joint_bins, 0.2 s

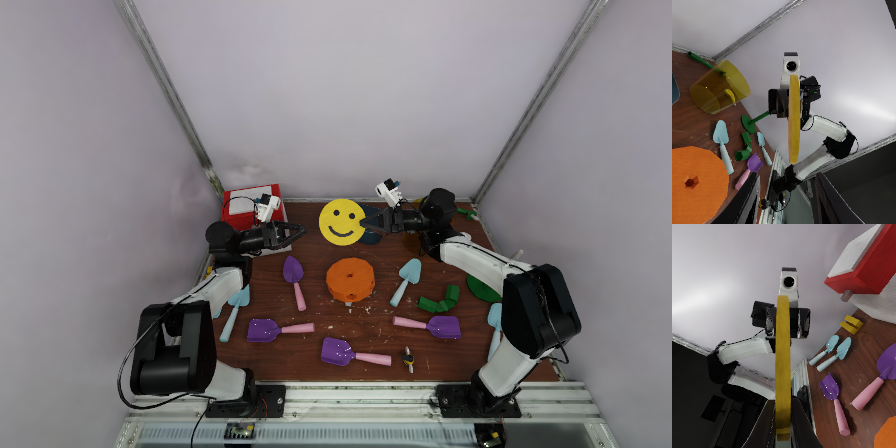R joints 18 104 72 40 -77 66, 362 -9 312, -8 100 2, 52 5 -85, 7. L joints 4 89 48 62 81 -81, 346 160 302, 20 -98 6, -50 -5 87, 44. Camera -49 63 800, 64 1 -77, 0 -100 -1

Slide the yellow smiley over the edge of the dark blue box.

128 128 128 128 128 128 0 128 128 128 128 128 128 119
